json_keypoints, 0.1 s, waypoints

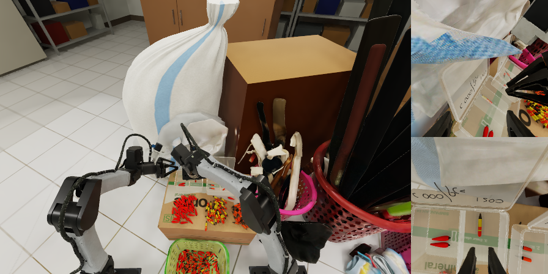R 379 2 79, 44 2 -90, 5 -100 1, 15. L 417 103 93, 30 -91 -29, -79 -40 46, 60. Camera -91 -52 800, 70 0 -71, -1 -100 -2
{"right": {"points": [326.0, 0.1, 186.8, 377.7, 19.8, 78.8, 379.4, -15.5, 79.1]}, "left": {"points": [381.3, 212.7, 127.4, 385.9, 87.4, 111.5, 448.6, 119.6, 74.6]}}

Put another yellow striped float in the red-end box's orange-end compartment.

{"right": {"points": [290.8, -62.1, 209.6, 300.8, -46.3, 89.7, 311.5, -80.8, 91.5]}, "left": {"points": [381.6, 212.5, 127.4, 385.4, 87.0, 111.9, 448.3, 119.0, 74.6]}}
